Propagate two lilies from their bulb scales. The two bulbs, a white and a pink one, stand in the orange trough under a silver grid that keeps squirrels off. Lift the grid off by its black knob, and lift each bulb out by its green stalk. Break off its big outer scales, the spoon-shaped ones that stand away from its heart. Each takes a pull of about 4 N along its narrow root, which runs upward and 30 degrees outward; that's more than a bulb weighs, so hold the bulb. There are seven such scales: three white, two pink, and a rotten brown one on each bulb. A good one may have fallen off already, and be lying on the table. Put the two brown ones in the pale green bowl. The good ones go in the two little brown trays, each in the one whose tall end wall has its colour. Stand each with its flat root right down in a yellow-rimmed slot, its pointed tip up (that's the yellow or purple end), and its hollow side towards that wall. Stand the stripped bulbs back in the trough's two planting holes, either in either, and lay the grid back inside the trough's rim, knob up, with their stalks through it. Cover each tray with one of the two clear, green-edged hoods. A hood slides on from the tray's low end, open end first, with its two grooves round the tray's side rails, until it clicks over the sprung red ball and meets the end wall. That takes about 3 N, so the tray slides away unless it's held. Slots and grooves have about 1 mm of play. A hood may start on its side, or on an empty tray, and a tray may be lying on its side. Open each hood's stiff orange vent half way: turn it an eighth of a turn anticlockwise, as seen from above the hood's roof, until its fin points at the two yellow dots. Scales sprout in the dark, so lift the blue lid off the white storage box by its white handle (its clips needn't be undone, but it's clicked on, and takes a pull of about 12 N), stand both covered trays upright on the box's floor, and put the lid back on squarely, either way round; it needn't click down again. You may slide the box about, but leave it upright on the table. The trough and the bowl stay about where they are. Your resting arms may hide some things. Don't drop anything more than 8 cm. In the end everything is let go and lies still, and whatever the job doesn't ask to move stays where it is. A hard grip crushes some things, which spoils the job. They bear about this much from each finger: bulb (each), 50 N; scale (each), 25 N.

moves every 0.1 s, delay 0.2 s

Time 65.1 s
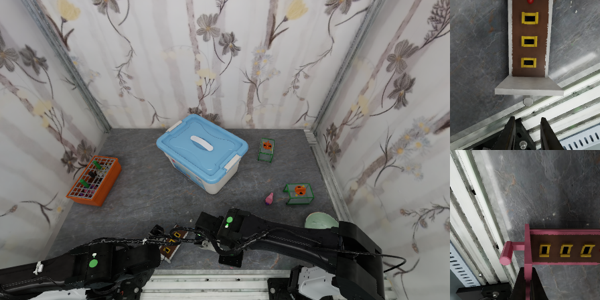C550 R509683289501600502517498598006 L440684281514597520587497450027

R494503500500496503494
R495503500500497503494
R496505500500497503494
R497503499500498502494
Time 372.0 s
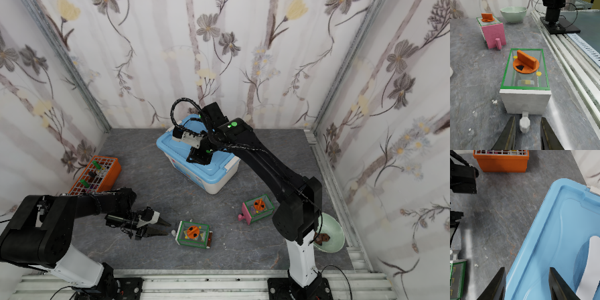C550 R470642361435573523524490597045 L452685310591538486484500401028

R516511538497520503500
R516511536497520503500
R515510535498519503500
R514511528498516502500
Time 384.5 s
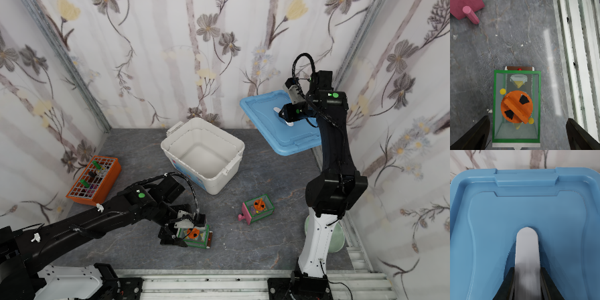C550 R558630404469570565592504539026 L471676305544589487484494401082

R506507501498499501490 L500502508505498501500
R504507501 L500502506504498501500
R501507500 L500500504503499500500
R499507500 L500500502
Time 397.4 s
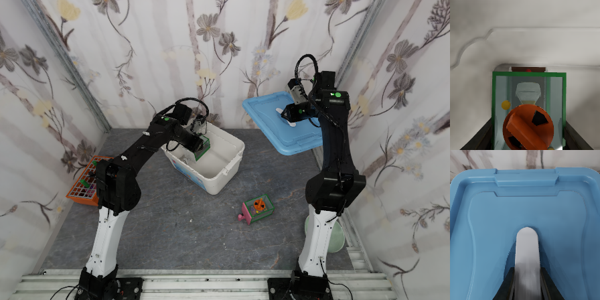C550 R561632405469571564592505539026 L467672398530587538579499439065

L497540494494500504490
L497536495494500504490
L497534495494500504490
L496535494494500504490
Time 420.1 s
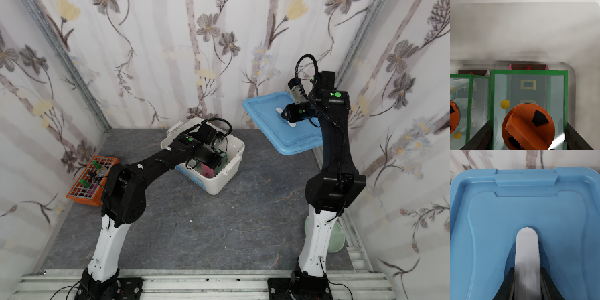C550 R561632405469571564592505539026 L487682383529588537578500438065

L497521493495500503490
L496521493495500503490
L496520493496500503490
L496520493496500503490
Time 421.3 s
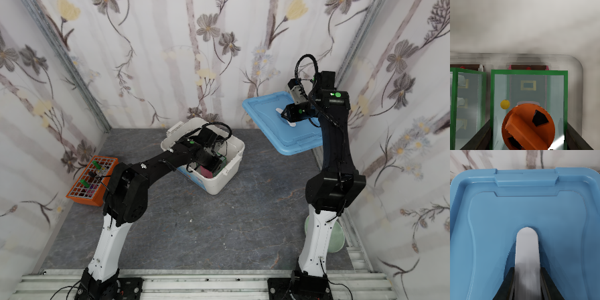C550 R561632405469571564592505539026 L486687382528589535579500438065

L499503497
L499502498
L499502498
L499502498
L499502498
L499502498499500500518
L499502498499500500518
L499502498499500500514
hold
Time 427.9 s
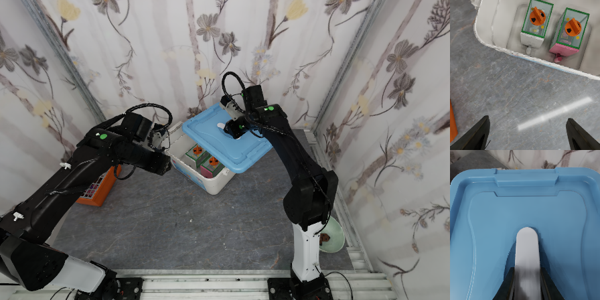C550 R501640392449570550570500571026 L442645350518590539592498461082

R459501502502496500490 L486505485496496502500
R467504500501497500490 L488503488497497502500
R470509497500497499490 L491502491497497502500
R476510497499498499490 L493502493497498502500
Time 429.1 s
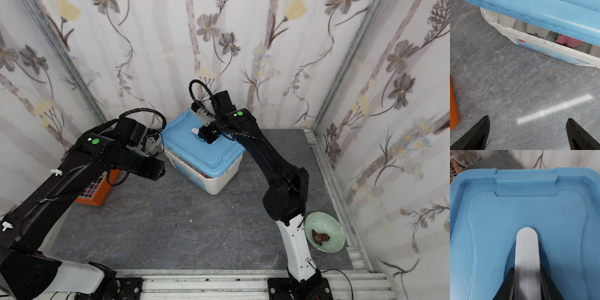C550 R478645389444570545562499579026 L437646346515592536594499465082

R496506502
R496500502503501501490
R496495502503501501490
R496492501503500501490
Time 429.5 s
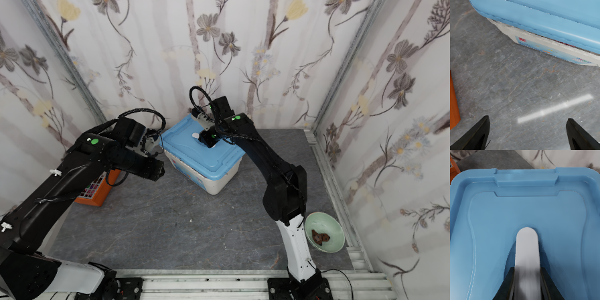C550 R478652389445571543562500579026 L437646345515592536594499465082

R496491500503500501490
R496491500503500501490
R496491500503500501490
R497491500503500501490
R497492500503500501490
R498492501
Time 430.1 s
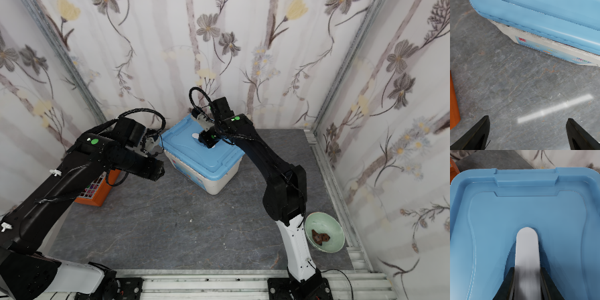C550 R477652389445571544562500579026 L437646345515592536594499465082

R500493501
R501494500
R501495500
R501495499
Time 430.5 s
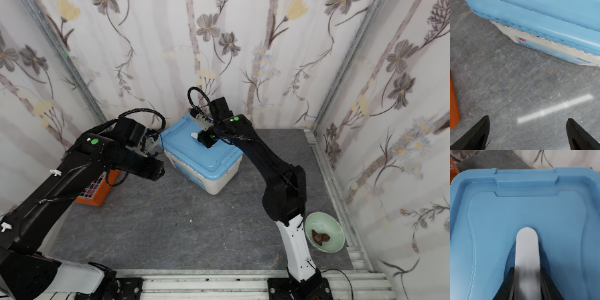C550 R476651390445570545562498579026 L437646345515592536594499465082

R501495499
R501496499
R501496499
R501497499
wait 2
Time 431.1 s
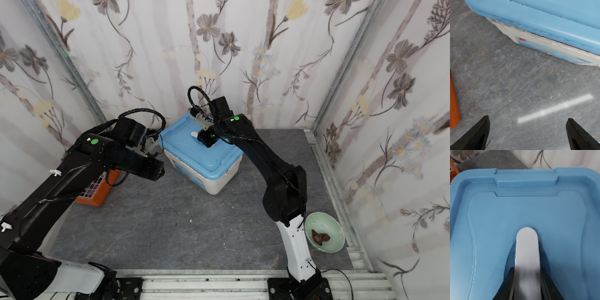C550 R476650390444570545562498579026 L437646345515592536594499465082

R501503500
R500503500
R500503500
hold
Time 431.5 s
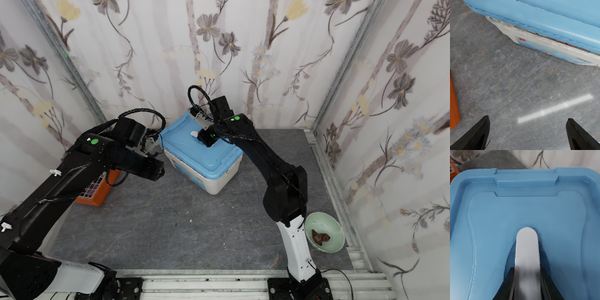C550 R477649390444569546562498579026 L437646345515592536594499465082

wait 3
R500505501
R500509501498501499490
R500512501
R500512501497500499490
R500516501497500498490
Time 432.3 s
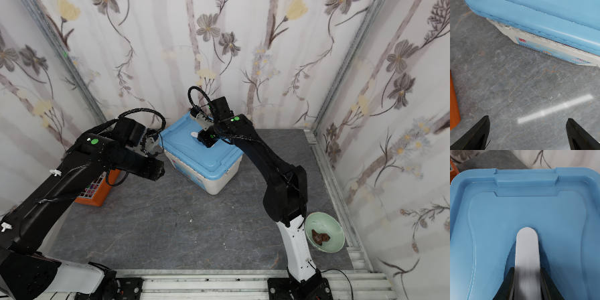C550 R477650390444570545562498578026 L437646346515592537594499465082

R500518502497500498490
R500519502496500498490
R499521503496500498490
R499522503496500498490
R499524503496500498490
R499527503497500498490
R499530502498500498490
R500529502
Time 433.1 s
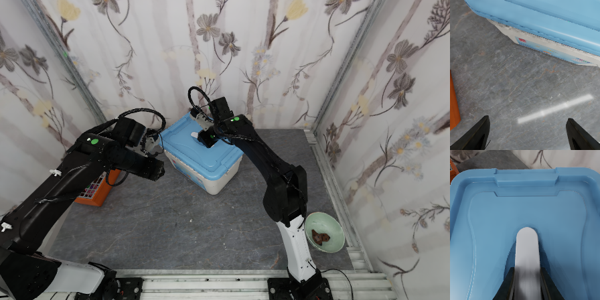C550 R477651390445570545562498578026 L437646346515592537594499465082

R500522502497500498490
R502521502494501496490
R502522502494501495490
R502522502494501495490
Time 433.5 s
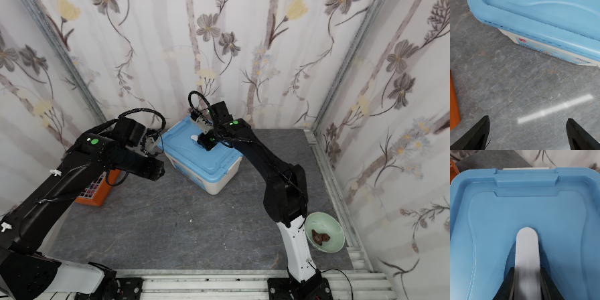C550 R476655389444570544562500579026 L437646346515592537594499465082

R502524503494501496490
R502525503494500496490
R501525503494500496490
R501525502495500496490
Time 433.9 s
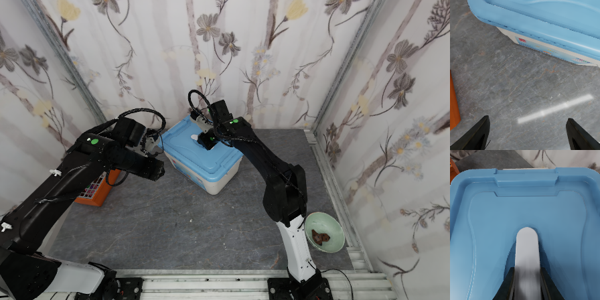C550 R476654389445571544562500579026 L437646346515592537594499465082

R501524501495500496490
R502522501496500497490
R502522501496500497490
R502522500496500497490
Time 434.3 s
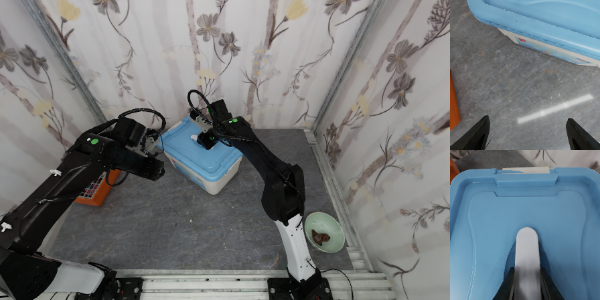C550 R476654390445571543562500579026 L437646346515592537594499465082

R501521499496500497490
R502520500497501496490
R502520500497501496490
R502520500497501496490
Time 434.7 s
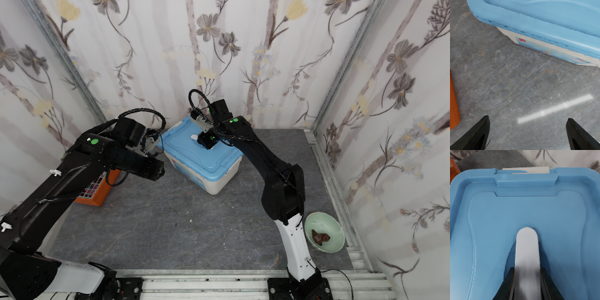C550 R476654390444571542561501579026 L437646346515592537594499465082

R502520500497501496490
R502520500497501496490
R502521500497501496490
R502520500497501496490
R502520500497501496490
R502520500497501496490
R500500500500500500490
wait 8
R501502496502500500490
R502504492505501500490
R502507493504501499490
R502509496503500498490
R501511498500500497490
R501513498499500496490
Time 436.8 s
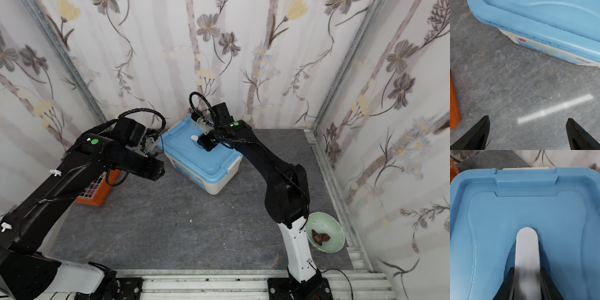C550 R476655389443569545562500578026 L437646346515592537594499465082

R501514498499500496490
R501516499500500497490
R501518500501500499490
R501518499
R500517500
R501513500
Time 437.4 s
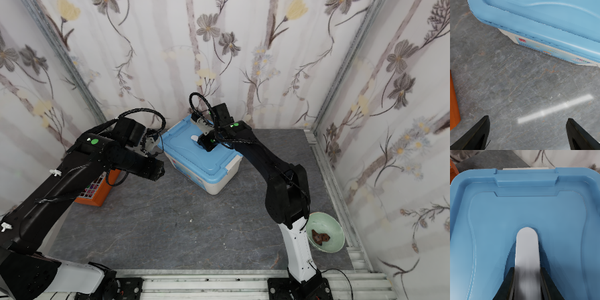C550 R476656389443568546562499579026 L437646346515592537594499465082

R501513500
R501513500
R501513500
R501513500
R501513499
R501513500
R501513500
R501513500
R501513500
R501513500
R500506500
R500499500500500500490
R500499500500500500520
R500499500500500500520
R500499500500500500518
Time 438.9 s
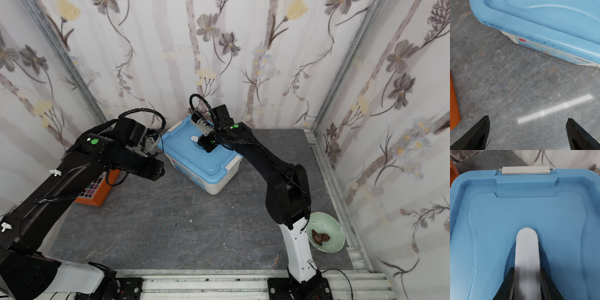C550 R476656389443568546562499579026 L437646346515592537594499465082

R501500498
R501500497
R501500497
R505488494
R509476491
R514467489499501499500
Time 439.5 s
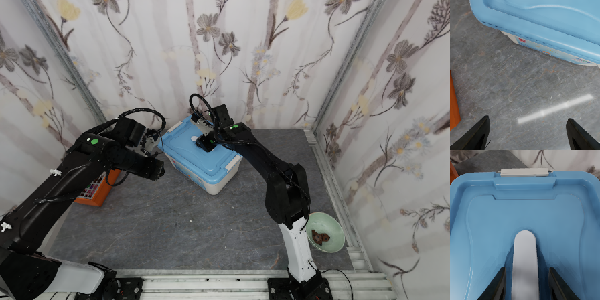C550 R476656390443567547562498578045 L437646346515592537594499465082

R517458488500502500500
R527457485500505500500
R538457482499509499500
R543456481500511499500
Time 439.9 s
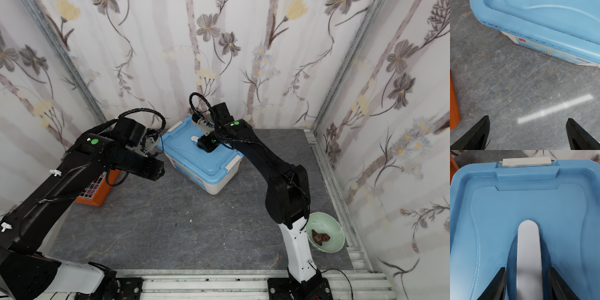C550 R478656387446573543563501578045 L437646346515592537594499465082

R545459477499513499539
R544466475498513499539
R545473473497514499520
R533477480499511500500
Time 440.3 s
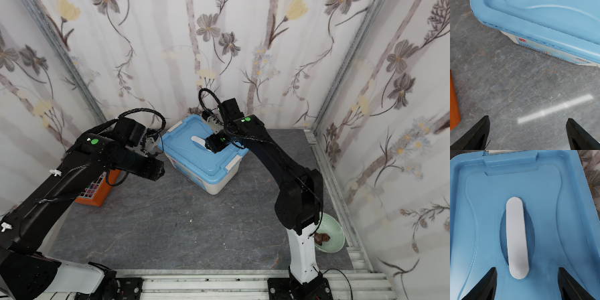C550 R490650382454577544570501572073 L437646346515592537594499465082

R533478480499511500500
R534477478499511500500
R541479472498513499500
R533476478500511500500
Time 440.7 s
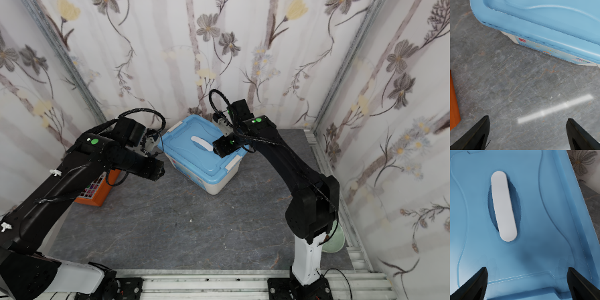C550 R501649376462582543577502564083 L437646346515592537594499465082

R532476477501511500500
R532479475501511499500
R538485469499513498500
R530482476500510499500
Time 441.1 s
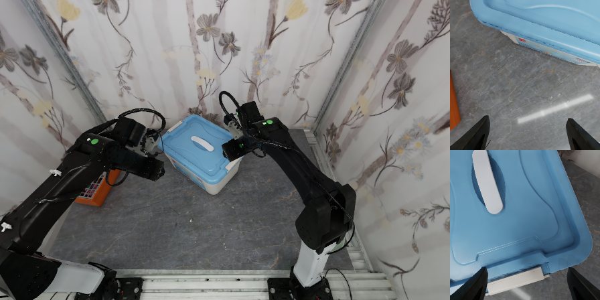C550 R511648370470585543583502555083 L437646346515592537594499465082

R530482476501511499500
R529484475501510499500
R531488472500511499500
R525485478501509500500
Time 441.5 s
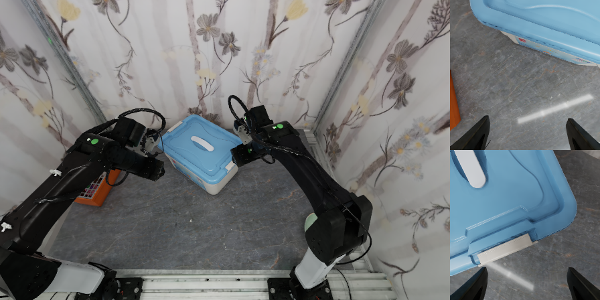C550 R520648363477588541588501547083 L437646346515592537594499465082

R520485481502508500500
R517487483502507500500
R516489483502506500500
R516488485502506500500
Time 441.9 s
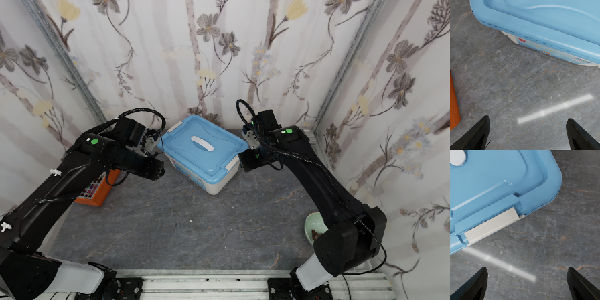C550 R527648357483590539591499541083 L437646346515592537594499465082

R512486489503505501500
R511486490504505501500
R510487489504504501500
R511487488504504501500
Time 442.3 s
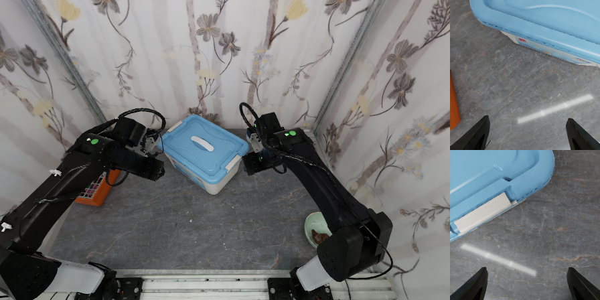C550 R530649354487592538593498537083 L437646346515592537594499465082

R511487488504504501500
R510487490504504502500
R508487492504504502500
R506487494504503502500
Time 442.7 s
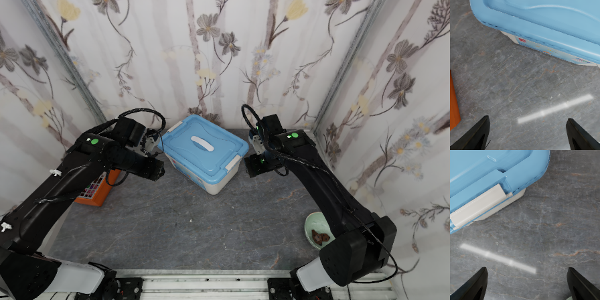C550 R532649352489592537594497535083 L437646346515592537594499465082

R505487495505502502500
R504487495505502502500
R504487495505502502500
R503486497505502502500
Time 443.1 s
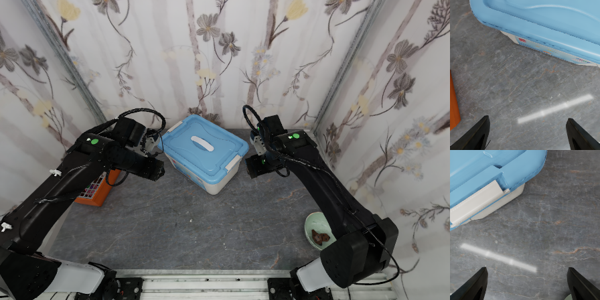C550 R533649351489592537594498534083 L437646346515592537594499465082

R502491499504501501500
R501497501
R500501502
R499502503
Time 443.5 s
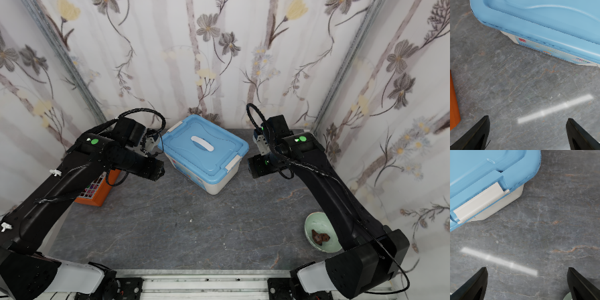C550 R534645349488590541595498532083 L437646346515592537594499465082

R499501502
R499502502
R499502501
R499502501
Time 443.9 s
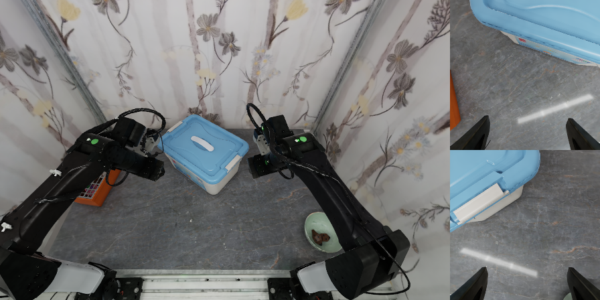C550 R534645350488590542595497532083 L437646346515592537594499465082

hold
hold
hold
hold
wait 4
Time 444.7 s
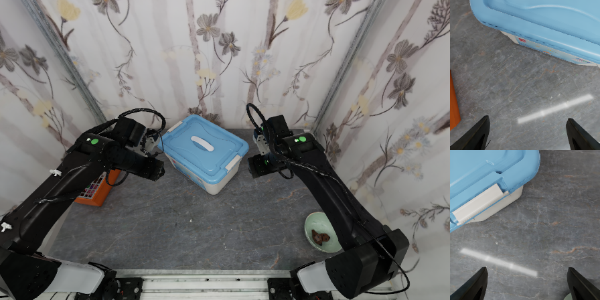C550 R534646350488590541595497532083 L437646346515592537594499465082

hold
hold
hold
hold
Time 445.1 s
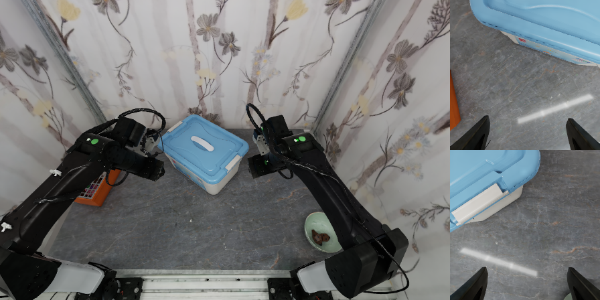C550 R534646350488590541595497532083 L437646346515592537594499465082

hold
hold
hold
hold
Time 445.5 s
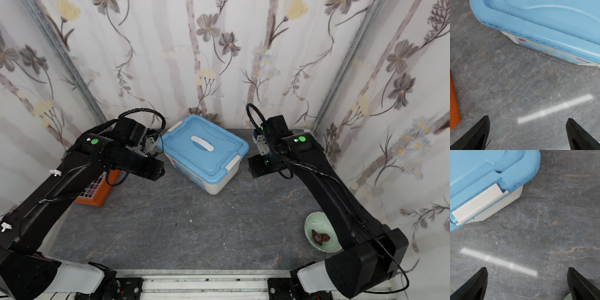C550 R534646350488590541595497532083 L437646346515592537594499465082

done
